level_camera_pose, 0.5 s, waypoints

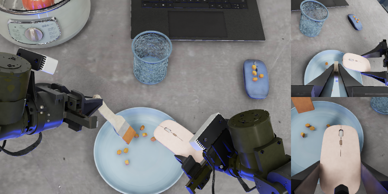R 106 660 273, -54 70 46, 64 0 77, 55. L -66 533 299, 67 57 48, 74 -42 -53, 4. Camera 727, 3 86 51, 100 -3 0
R527665318446570546564500577055 L483633325567557548574458447004

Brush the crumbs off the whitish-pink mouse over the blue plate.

R541665327460571558582501557044 L483633325567557548574458447000
